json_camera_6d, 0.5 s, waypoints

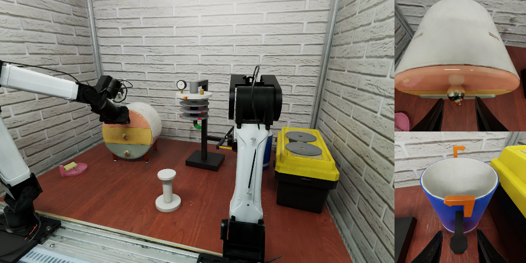R 219 62 859, 42 14 90, 89 15 -44, 45. L -316 -44 902, 10 28 95, 99 2 -11, 43. Camera 462, 0 -95 -32
{"right": {"position": [0.219, 0.062, 0.859], "rotation": [0.194, -0.979, 0.062, 0.887, 0.148, -0.438], "gripper": 0.045}, "left": {"position": [-0.316, -0.044, 0.902], "rotation": [0.055, -0.958, 0.280, 0.994, 0.025, -0.110], "gripper": 0.043}}

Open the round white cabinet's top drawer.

{"right": {"position": [0.219, 0.062, 0.859], "rotation": [0.194, -0.979, 0.062, 0.886, 0.148, -0.438], "gripper": 0.045}, "left": {"position": [-0.317, -0.048, 0.918], "rotation": [0.066, -0.959, 0.277, 0.993, 0.035, -0.116], "gripper": 0.038}}
